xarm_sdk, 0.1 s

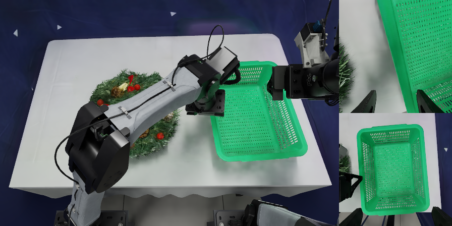R 278 -272 306, 44 2 -90, 0 -100 -2, 92. L 309 -113 129, 15 -24 -96, -16 -96 21, 55. Camera -4 3 747, 44 0 -90, 0 -100 0
right.set_servo_cartesian([277.7, -272.1, 306.5, -179.0, -26.0, -0.2])
right.set_gripper_position(850)
left.set_servo_cartesian([309.4, -112.5, 129.2, 167.5, -10.3, -7.3])
left.set_gripper_position(507)

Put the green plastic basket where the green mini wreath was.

right.set_servo_cartesian([277.8, -272.1, 306.6, -179.0, -26.0, -0.1])
left.set_servo_cartesian([306.8, -120.8, 144.8, 164.8, -13.1, 8.6])
left.set_gripper_position(501)
